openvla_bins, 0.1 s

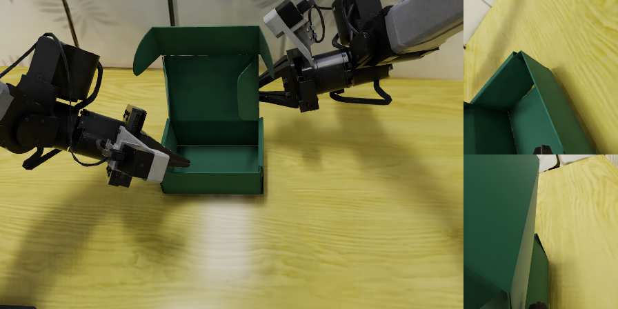R 32 -95 635, -96 22 15, 2 -50 86, 0. L -71 9 584, 89 28 37, -33 94 8, 0. Camera 514, 0 -67 -75

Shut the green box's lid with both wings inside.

128 129 126 135 127 126 0 129 127 127 130 131 127 0
